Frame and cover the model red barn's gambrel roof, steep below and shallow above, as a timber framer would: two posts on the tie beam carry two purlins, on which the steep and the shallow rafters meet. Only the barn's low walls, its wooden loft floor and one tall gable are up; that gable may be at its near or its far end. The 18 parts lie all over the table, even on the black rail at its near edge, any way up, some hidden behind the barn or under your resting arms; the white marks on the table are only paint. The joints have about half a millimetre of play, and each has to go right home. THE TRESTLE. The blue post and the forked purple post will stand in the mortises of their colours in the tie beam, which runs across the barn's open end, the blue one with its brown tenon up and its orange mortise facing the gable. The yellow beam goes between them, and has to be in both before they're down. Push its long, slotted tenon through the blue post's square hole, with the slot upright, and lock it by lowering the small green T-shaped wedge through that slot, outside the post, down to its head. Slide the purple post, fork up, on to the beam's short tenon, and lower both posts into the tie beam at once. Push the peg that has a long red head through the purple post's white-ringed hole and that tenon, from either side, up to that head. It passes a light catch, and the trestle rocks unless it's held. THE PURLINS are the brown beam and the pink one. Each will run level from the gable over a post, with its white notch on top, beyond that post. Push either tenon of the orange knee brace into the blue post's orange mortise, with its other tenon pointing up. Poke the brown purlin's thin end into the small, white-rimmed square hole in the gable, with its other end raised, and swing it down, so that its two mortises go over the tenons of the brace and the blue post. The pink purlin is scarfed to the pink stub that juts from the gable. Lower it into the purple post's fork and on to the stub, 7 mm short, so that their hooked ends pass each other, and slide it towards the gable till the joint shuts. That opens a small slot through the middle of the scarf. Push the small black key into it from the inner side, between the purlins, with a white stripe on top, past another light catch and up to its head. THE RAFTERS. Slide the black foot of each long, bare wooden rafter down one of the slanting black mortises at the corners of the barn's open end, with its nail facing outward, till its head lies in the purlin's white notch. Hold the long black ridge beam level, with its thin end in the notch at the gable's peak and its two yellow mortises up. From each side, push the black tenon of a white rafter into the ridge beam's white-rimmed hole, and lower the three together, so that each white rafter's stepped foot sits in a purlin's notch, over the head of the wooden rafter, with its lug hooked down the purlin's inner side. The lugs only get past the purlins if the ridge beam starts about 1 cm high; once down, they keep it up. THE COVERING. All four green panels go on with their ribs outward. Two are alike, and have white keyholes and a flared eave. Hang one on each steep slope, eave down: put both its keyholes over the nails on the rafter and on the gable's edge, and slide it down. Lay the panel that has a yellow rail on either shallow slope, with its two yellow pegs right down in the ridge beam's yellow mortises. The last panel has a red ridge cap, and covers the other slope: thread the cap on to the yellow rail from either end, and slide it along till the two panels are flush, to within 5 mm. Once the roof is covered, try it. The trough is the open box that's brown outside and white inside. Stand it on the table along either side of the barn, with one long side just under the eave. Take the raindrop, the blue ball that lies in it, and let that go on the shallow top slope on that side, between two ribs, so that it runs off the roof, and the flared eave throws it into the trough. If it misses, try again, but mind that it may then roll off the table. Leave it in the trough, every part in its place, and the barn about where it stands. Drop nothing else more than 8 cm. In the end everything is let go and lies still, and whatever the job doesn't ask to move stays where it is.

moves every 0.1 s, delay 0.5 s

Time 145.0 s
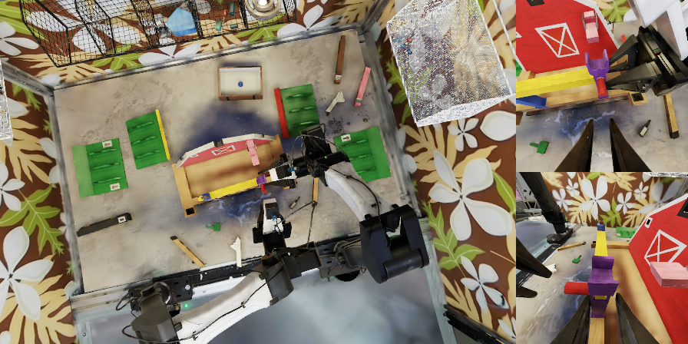C585 R502689262408526472470497595031 L504686241483560578599510513023

R508506497496500499500 L488498489492522510500
R509505497496500499500 L487499490492522510500
R509505498495500498500 L485500491492522510531
R510505498495500498500 L483500493492522509531
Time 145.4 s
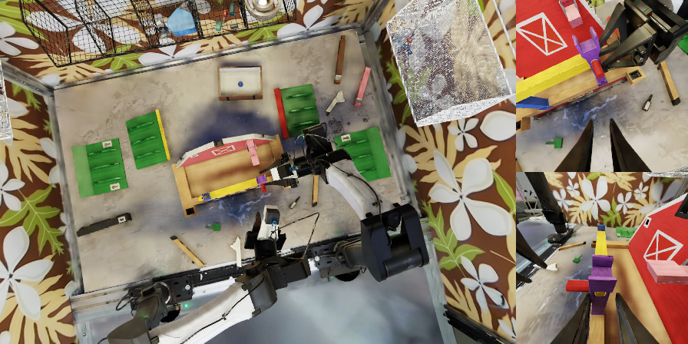C585 R503688262408526472470497595031 L502688235495569573598518490023

R510505497495500498500 L481501494492522509517
R511505496495500498500 L481501495493522509500
R511505495493502496500 L481501496493523509500
R511504497492504495500 L479503495492523510500
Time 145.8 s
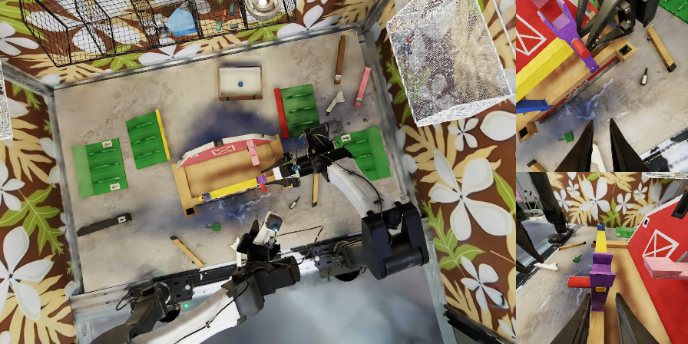C585 R504688263408526472470497595031 L500690229504578563591523465030

R512503501491509493500 L476503496492523511500
R513500505491512490500 L474504496491523511500
R516498509491517487500 L472505496491524511500
R518498515491520485500 L470505496491524511500
